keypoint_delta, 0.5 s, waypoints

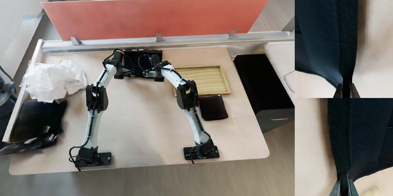R 86 927 666, 5 92 40, 7 -40 91, 10. L -190 927 688, 4 92 39, -8 39 -92, 10. Camera 956, 0 88 47, 100 0 0

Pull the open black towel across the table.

R500496499499505490501494514 L501497500499505488501495513
